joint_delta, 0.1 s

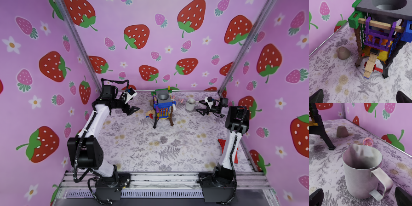R joints -19 139 91 -4 -78 -51, 521 -308 67, 44 88 -17, 90 -44 -1, 93. L joints 0 88 79 -40 42 45, 394 189 255, 47 -68 -56, -85 -52 -8, 94. Camera -124 55 882, 64 0 -77, 0 -100 -1

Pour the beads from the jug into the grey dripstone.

R500500500499500498501 L503477476559520501501
